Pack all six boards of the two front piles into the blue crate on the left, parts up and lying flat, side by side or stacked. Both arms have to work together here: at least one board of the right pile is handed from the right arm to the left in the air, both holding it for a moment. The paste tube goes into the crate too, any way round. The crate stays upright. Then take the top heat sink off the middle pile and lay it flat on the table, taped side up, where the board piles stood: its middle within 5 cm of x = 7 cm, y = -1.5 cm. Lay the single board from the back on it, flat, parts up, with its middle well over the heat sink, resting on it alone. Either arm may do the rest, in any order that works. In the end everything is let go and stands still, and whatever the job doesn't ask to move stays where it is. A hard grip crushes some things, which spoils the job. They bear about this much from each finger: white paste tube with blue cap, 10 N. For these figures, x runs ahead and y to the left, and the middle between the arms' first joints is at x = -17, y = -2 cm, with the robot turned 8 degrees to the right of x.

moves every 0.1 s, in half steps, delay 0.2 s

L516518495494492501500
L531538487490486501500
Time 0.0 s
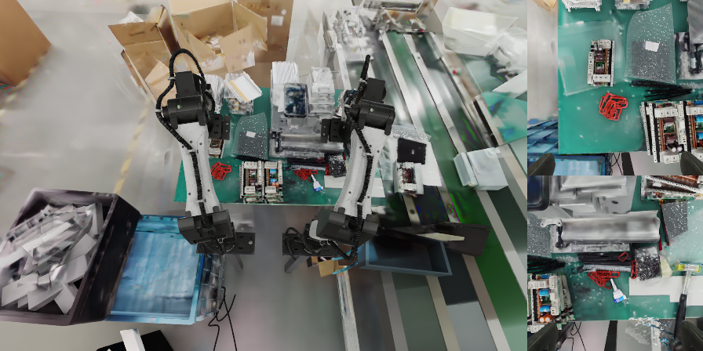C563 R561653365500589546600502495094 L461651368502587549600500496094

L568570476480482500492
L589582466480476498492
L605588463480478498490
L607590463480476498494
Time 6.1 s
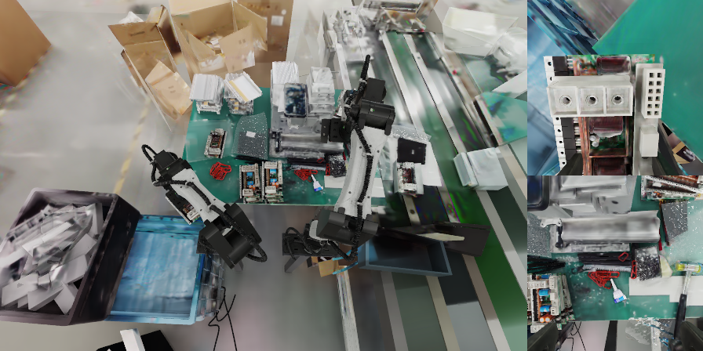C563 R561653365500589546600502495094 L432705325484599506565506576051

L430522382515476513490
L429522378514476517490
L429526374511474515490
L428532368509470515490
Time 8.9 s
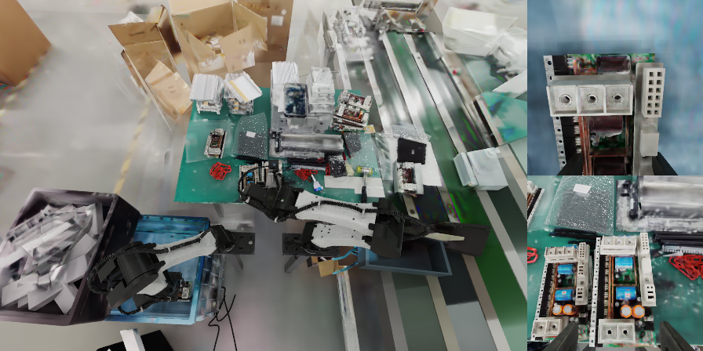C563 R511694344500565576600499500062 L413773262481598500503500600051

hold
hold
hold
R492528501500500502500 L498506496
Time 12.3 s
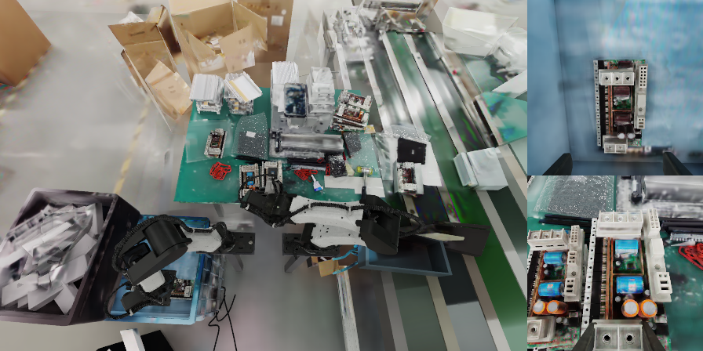C563 R510704343500565576600499501032 L414747261479598500504501600068

R468404499502436496490 L541350557509512487500
R445412509508414503490 L542370591505514488505
R426426522515408507490 L547392624505516486505
R406452532517406511490 L557418650505512484500
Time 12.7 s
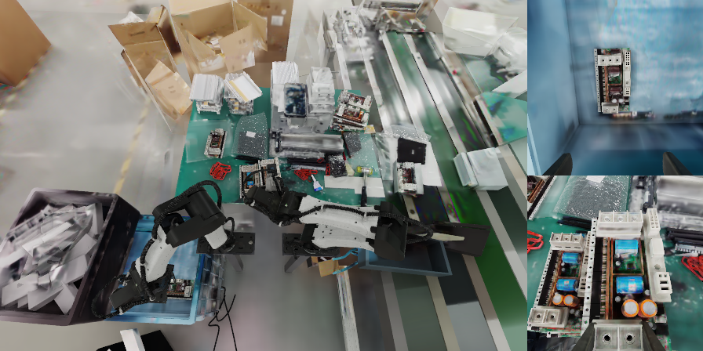C563 R509695343486566574598499519032 L417724265480598500508501600070

R398470533519402510490 L561432649503504486500
R401478535519406512490 L563438645501498486500
R399472537519412516490 L562442639499494488500
R405468536520424518490 L558440634499494488500
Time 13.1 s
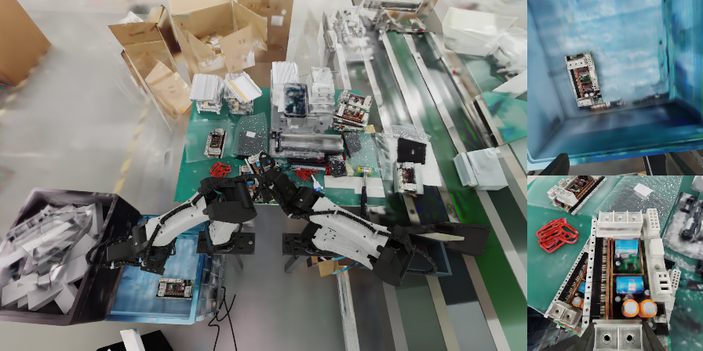C563 R504696348462566565586499551032 L421712291482598503524501597072

R415466533520434520490 L545434629497492494500
R430458528520450522490 L545430625498492496505
R440448529522462522490 L549432624496494498505
R450442522522472522490 L560438617495496494500
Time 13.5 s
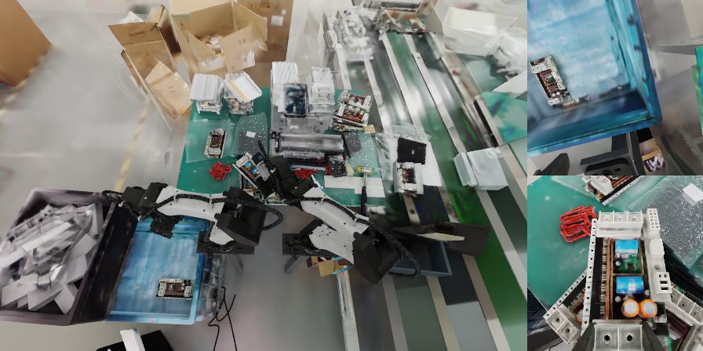C563 R498702353449569551571501570032 L427703316486599505536500593074

R456440520520478522490 L568442613494496495500
R460436520520484522490 L577444606494496497500
R464438519520486520490 L585444601494498497500
R466440519518488521490 L594446594494500497500
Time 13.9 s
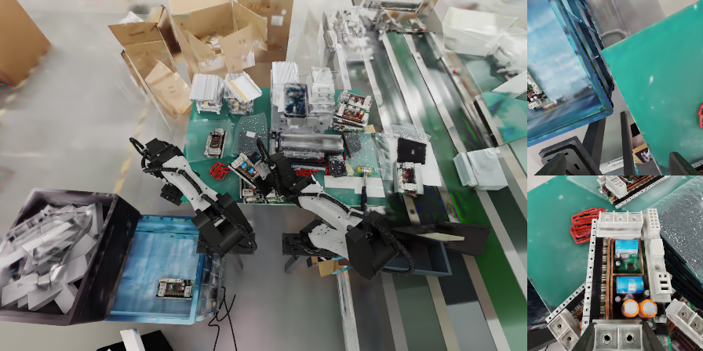C563 R496702353445568548566501575032 L437694340489599506546499589077

R466440519518488521490 L598448586494502499500
R468444519518488519490 L605450581494504499500
R473448516516492517490 L607452577492504499500
R479458514513494513490 L609456571494506499505
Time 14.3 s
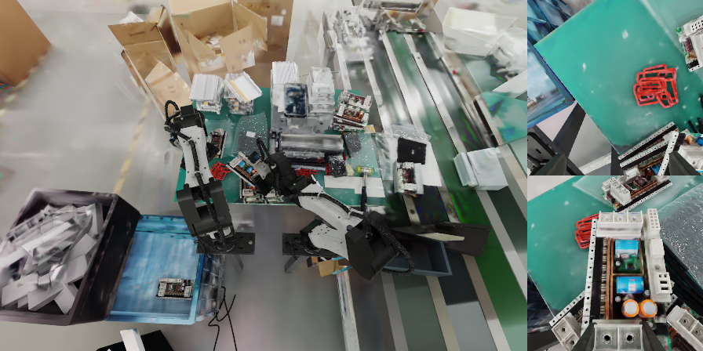C563 R494700354441565548564501577032 L454687361492599507555499584077

R489476509507498507490 L608462567496506498505
R496490504 L597480528496502500500
L586496495496498500500
L559506465494496503500
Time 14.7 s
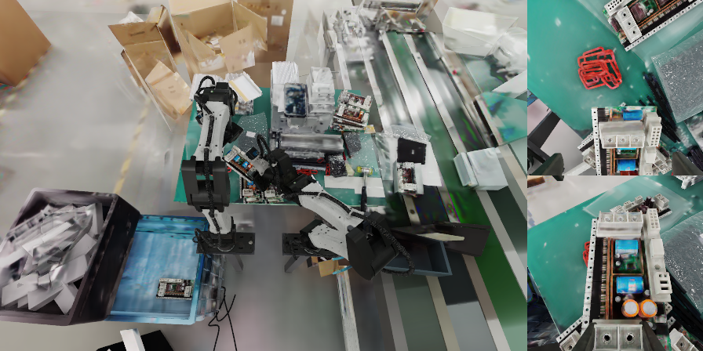C563 R491694356436559550562501579032 L475682376494599508562497578081

L539510459492496503500
L513508461492496503500
L501500470496496502500
L496492476
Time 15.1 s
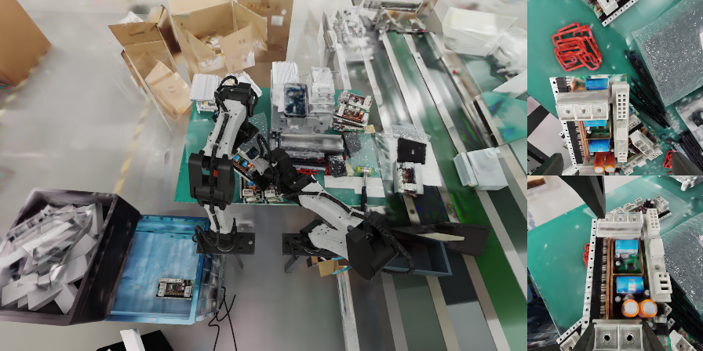C563 R491694356436559550562501579032 L482684374495600505563499578081

L496492476
L496492476
L496492476
L496488480
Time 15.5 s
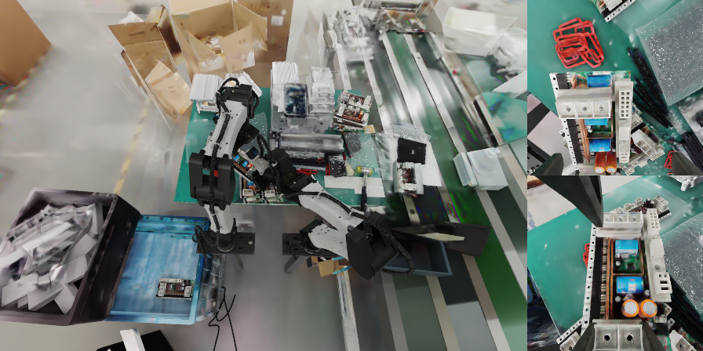C563 R491694356436559550562501579032 L482685373494600505562500578081

L497488486
L497494490
L497502492
L497504494
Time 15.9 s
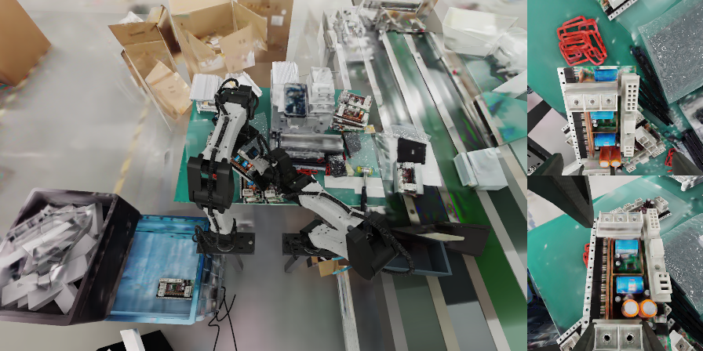C563 R491694356436559550562501579032 L482683371494600506562498579081

L498504496
hold
hold
hold
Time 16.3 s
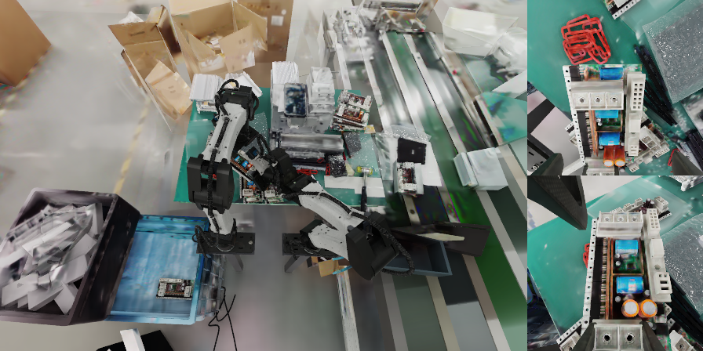C563 R491694356436559550562501579032 L481683371494600505562500579081

L501518508
L499538514
L497554514
L498562520502500500500
L498552524
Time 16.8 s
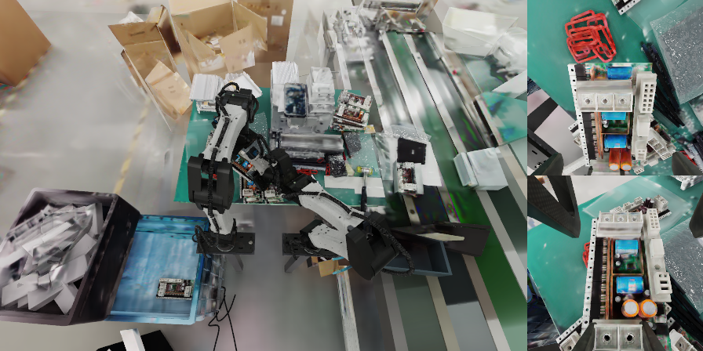C563 R492695356437559550562501578032 L481689368493600500562505579081

L498540526506500497500
L499524530508500497500
L501514530508500497500
L502512528508500497500
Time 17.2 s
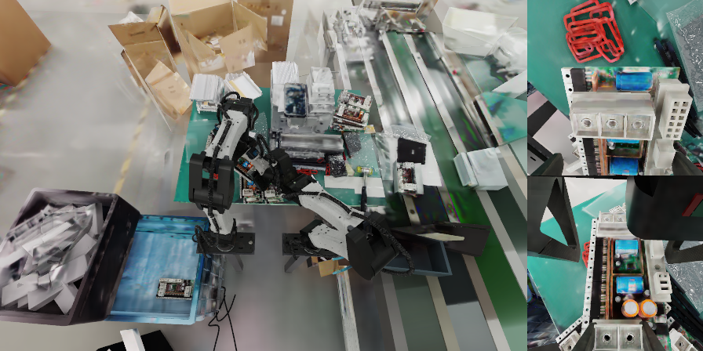C563 R492695356437559550562501578032 L481694367492600499561506579081

L502512526506500497500
L500512524
L500512524
L500512520
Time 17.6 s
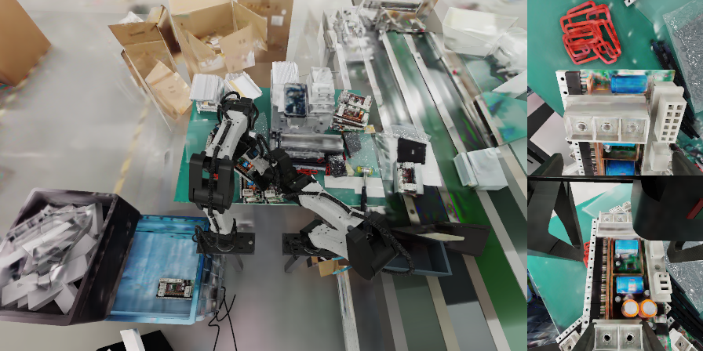C563 R492695356437559550562501578032 L481694369493600501562504579081

L499510514
L499506508
L500502504
hold
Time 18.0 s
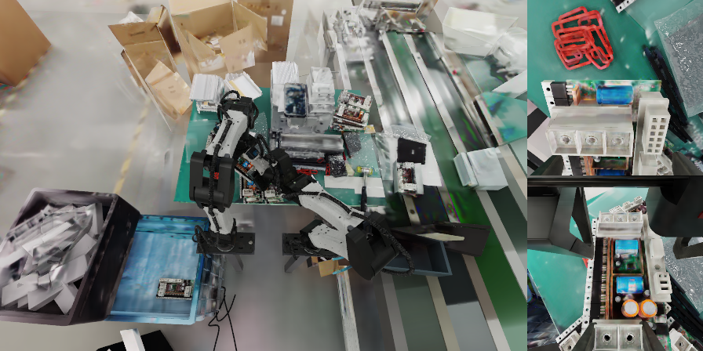C563 R492695356437559550562501578032 L481695371493600502561503579081

hold
hold
hold
L502498498500500500460
L502498498500500500460
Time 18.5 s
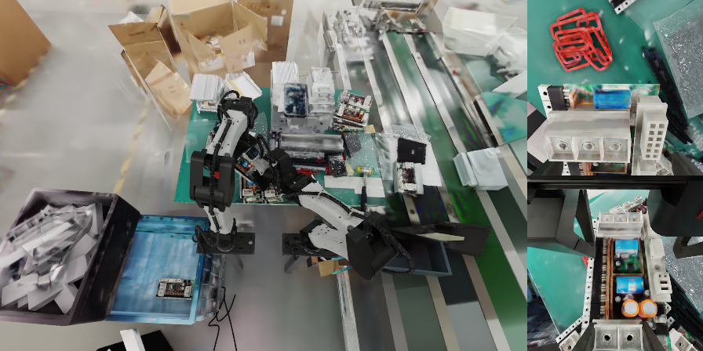C563 R492695356437559550562501578032 L481695371493600502562503579081

L502498500500500500460
L502498500500500500460
L502498500500500500460
L502500500500500500460
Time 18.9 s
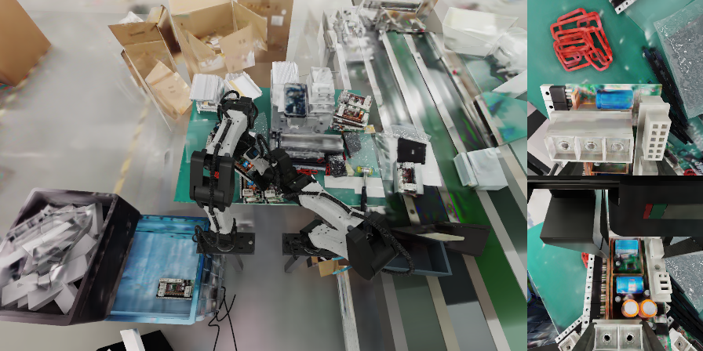C563 R492695356437559550562500578032 L481695371493600502562503579051

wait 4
R498500498500498500528
R498500498500498500528
R498500498500498500525
R502506496
